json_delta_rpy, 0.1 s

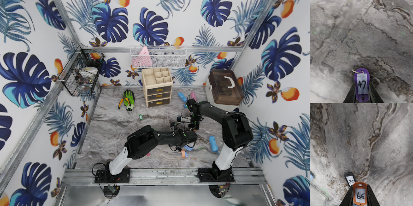R 293 -207 58, -5 -1 -100, 96 -27 -4, 21. L 229 -68 21, 48 11 -87, 20 -98 -2, 20. Camera -131 62 892, 62 -1 -79, -1 -100 0

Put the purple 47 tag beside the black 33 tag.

{"right": {"grip": 0.14}, "left": {"position": {"x": -0.2, "y": -0.1, "z": -0.3}, "grip": 0.14}}
